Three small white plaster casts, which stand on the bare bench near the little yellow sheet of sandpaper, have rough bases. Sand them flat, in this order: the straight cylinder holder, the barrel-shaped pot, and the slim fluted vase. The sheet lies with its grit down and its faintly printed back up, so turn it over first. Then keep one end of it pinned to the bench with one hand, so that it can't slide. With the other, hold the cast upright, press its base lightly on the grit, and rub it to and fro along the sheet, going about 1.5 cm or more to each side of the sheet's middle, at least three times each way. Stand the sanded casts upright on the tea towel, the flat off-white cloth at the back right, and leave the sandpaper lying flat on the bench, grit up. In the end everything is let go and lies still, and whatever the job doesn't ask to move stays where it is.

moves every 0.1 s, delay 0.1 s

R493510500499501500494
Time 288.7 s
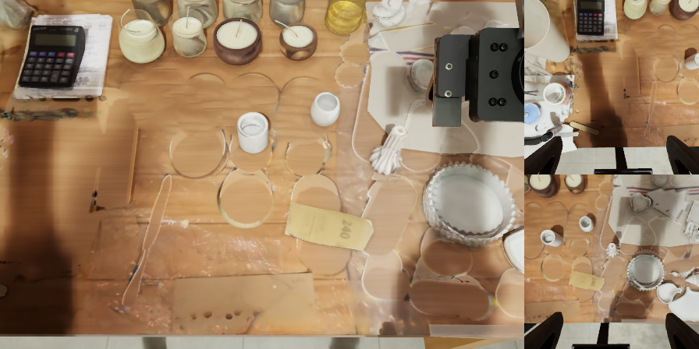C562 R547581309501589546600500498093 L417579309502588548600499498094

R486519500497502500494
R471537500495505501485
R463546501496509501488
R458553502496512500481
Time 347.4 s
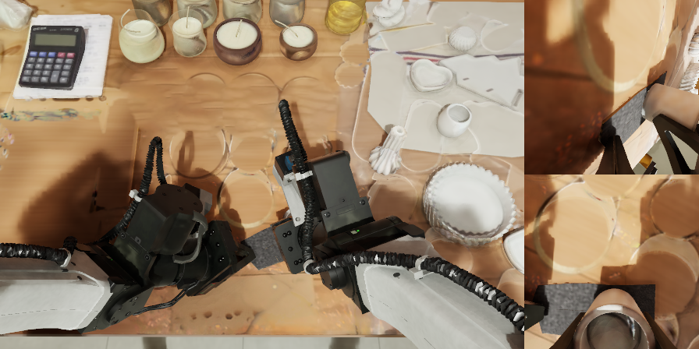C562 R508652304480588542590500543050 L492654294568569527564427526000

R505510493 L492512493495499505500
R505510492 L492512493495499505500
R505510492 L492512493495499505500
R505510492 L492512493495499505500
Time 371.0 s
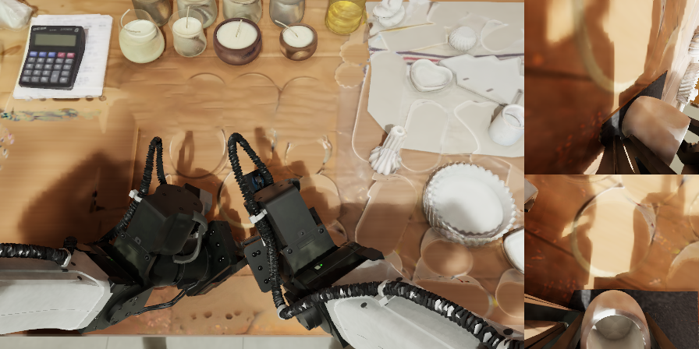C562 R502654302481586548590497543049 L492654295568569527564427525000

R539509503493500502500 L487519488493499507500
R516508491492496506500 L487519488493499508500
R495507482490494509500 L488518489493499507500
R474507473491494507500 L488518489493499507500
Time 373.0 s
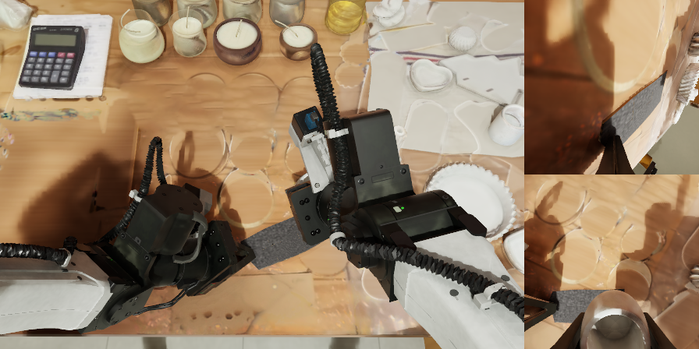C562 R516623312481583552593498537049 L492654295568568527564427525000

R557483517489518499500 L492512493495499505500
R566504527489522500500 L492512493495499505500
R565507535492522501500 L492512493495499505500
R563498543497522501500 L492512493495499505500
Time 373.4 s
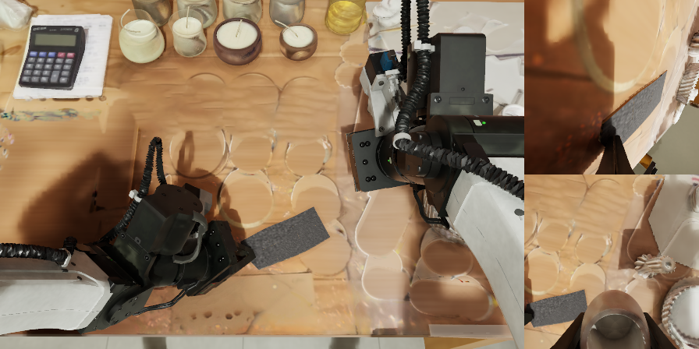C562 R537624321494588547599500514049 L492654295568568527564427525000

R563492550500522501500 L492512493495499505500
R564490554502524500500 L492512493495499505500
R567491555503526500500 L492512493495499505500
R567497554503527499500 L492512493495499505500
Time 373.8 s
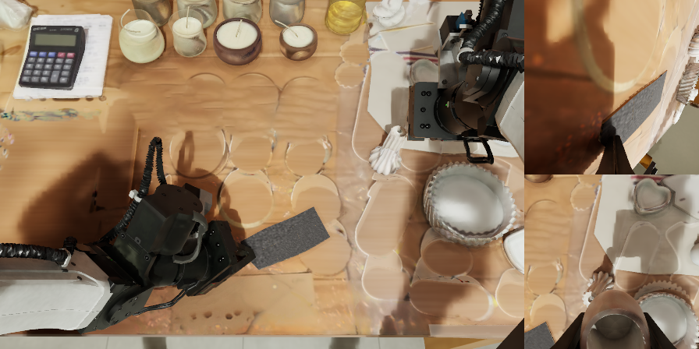C562 R558624337503589545600501491049 L492654295568568527564427525000

R569503553503528499500 L492512493495499505500
R550530537502522499500 L492512493495499505500
R532554522502516499500 L492512493495499505500
R514562507501510499500 L492512493495499505500
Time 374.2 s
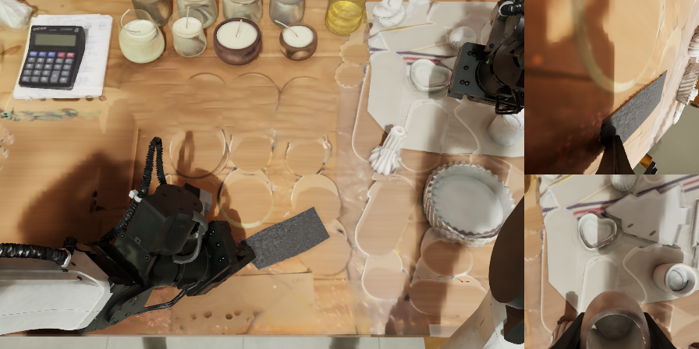C562 R576636350512589543595501470049 L492654295568568527564427525000

R507561504501507499500 L492512493495499505500
R507542506503505498500 L492512493495499505500
R507525508505504497500 L492512493495499505500
R506509507505504497500 L492512493495499505500
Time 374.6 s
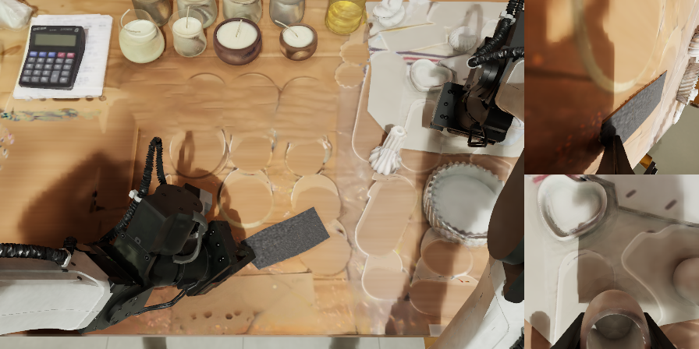C562 R576651350513590543595502468049 L492654295568568527564427525000

R506502505504504497500 L492512493495499505500
R504502502502504498500 L492512493495499505500
R503504499500504499500 L492512493495499505500
R502505497499504499500 L492512493495499505500
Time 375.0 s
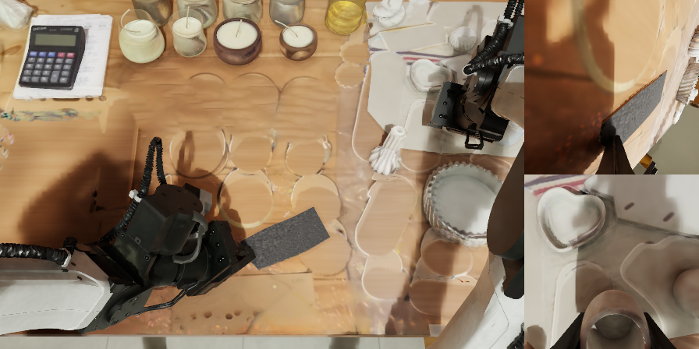C562 R577650352514588546595501468049 L492654295568568527564427525000

R502506496499504499500 L492512493495499505500
R501505496499503500500 L492512493495499505500
R500504497 L492512493495499505500
L492512493495499505500
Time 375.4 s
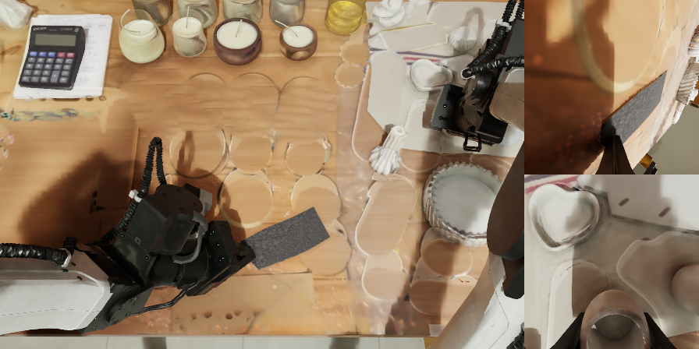C562 R578651351516588545594501465049 L492654295568568527564427525000

L492512493495499505500
L492512493495499505500
L492512493495499505500
L492512493495499505500
R500504500 L492512493495499505500
R499507500 L492512493495499505500
R499510500 L492512493495499505500
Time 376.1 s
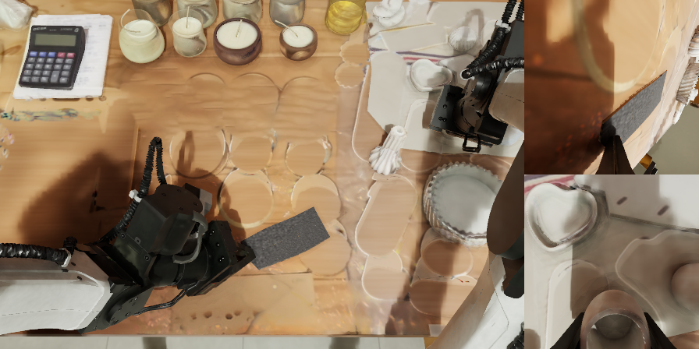C562 R578653351516588544593501464049 L492654295568568527564427525000

R499510500 L493512493495499505500
R500507501 L492512493495499505500
R501506501 L492512493495499505500
R500506500500499500520 L492512493495499505500
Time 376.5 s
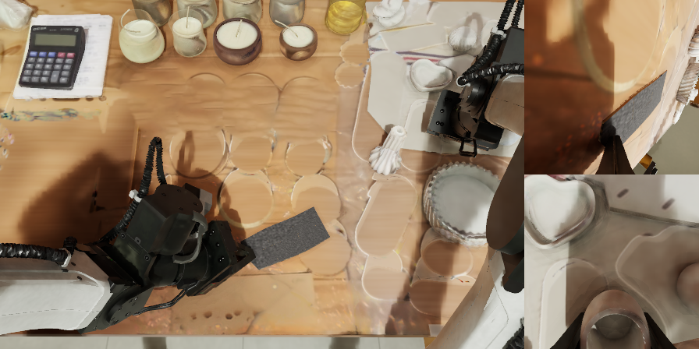C562 R578654351516588545593501464049 L492654295568568527564427525000

R499506499499499500520 L492512493495499505500
R498505498498499500513 L492512493495499505500
R499502499 L492512493495499505500
L492512493495499505500
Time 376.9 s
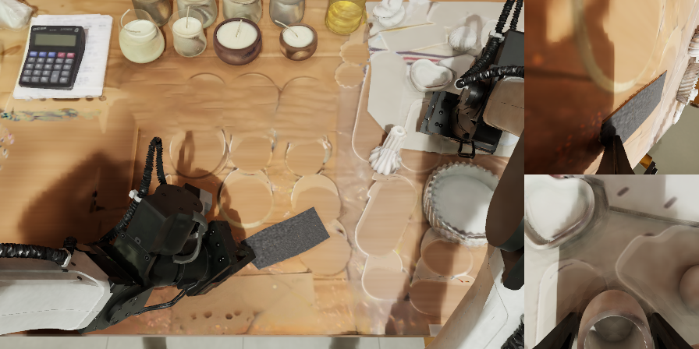C562 R578656351516588545593501464068 L492654295568568527564427525000

L492512493495499505500
R498491495 L492512493495499505500
R496481490 L492512493495499505500
R493461481 L492512493495499505500
R490440472 L492512493495499505500
R477425466501495500500 L493512493495499505500
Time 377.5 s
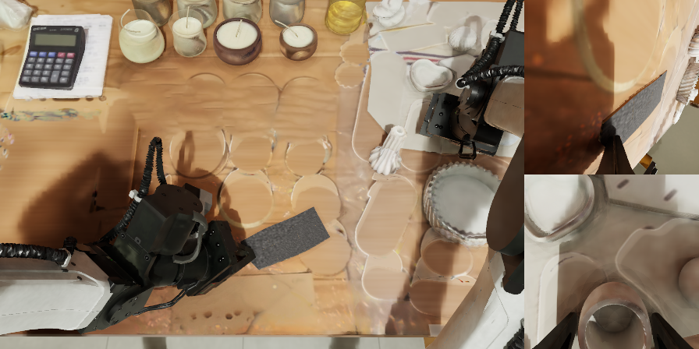C562 R577647347516588545593501464068 L492654295568568527564427525000

R464424463501491500500 L492512493495499505500
R448440456498485500495 L492512493495499505500
R436456453495481501495 L492512493495499505500
R436476450494482501495 L492512493495499505500
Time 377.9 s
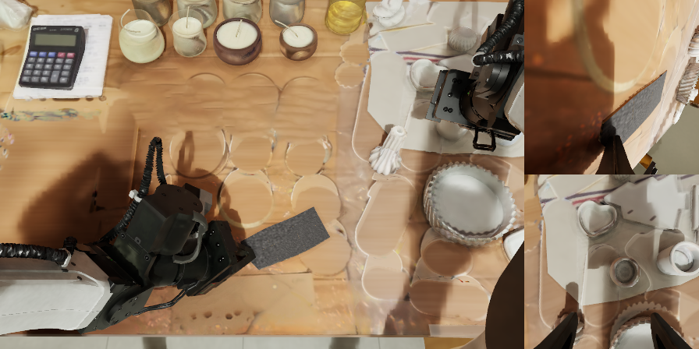C562 R565628340514586550596499474064 L492654295568568527564427525000

R440487450495484502500 L492512493495499505500
R453499456496490502500 L492512493495499505500
R466504465497494502500 L492512493495499505500
R481502478498498501500 L492512493495499505500
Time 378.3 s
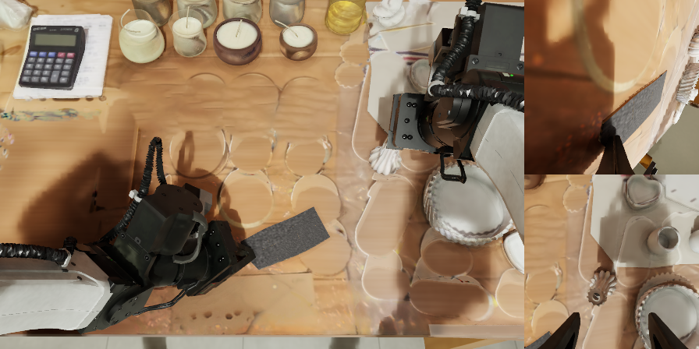C562 R548627328506588548599499488062 L492654295568568527564427525000

R491498487 L492512493495499505500
R497493493 L492512493495499505500
R499492493 L492512493495499505500
R498492493 L492512493495499505500
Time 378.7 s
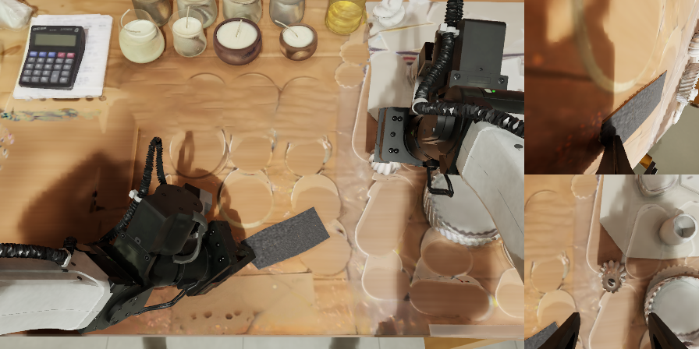C562 R546628327506588547599500488062 L492654295568568527564427525000

R498493494 L492512493495499505500
R499497495 L492512493495499505500
R499501496 L492512493495499505500
R500502497 L492512493495499505500
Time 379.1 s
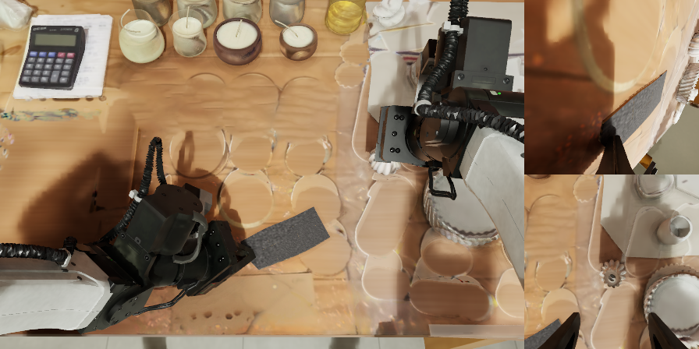C562 R546626326506588548599500488062 L492654295568568527564427525000

L492512493495499505500
L492512493495499505500
L492512493495499505500
L492512493495499505500
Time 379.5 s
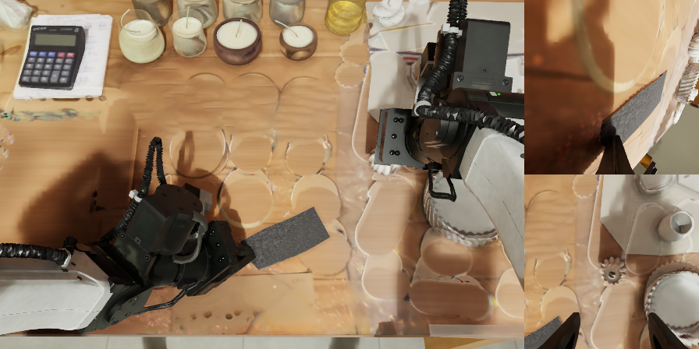C562 R546627325506589546599500488062 L492654295568568527564427525000

R500506504 L492512493495499505500
R501512508 L492512493495499505500
R502524516 L492512493495499505500
R503534526 L492512493495499505500
R503540531 L492512493495499505500
R503538533504500500500 L492512493495499505500
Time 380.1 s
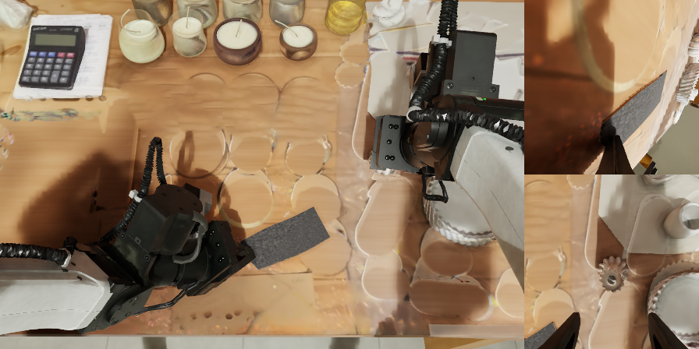C562 R546637327505590543599500488062 L492654295568568527564427525000

R503526531506500500500 L492512493495499505500
R503518528506500500500 L492512493495499505500
R502510522506500500500 L492512493495499505500
R502506517505500500500 L492512493495499505500
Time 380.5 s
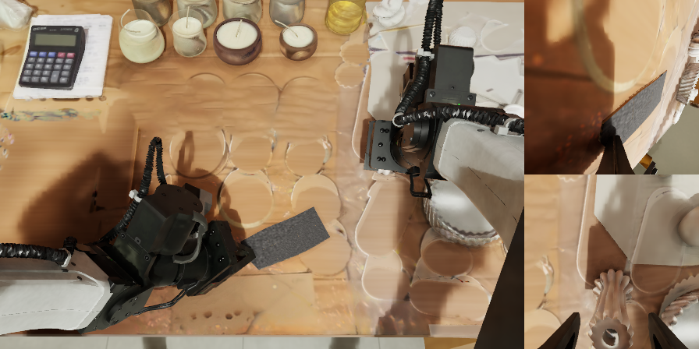C562 R547644332505589544599500488062 L492654295568568527564427525000

R501503513504500500494 L492512493495499505500
R501504510503500500494 L492512493495499505500
R501505509502500500488 L492512493495499505500
R501505508502500500488 L492512493495499505500
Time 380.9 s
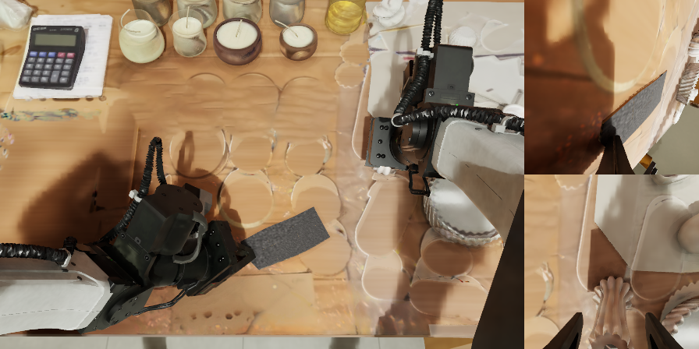C562 R547644334506588546599500488050 L492654295568568527564427525000

R501505507501500500488 L492512493495499505500
R500502505501500500488 L492512493495499505500
R500500503501500500488 L492512493495499505500
R500499502501500500488 L492512493495499505500
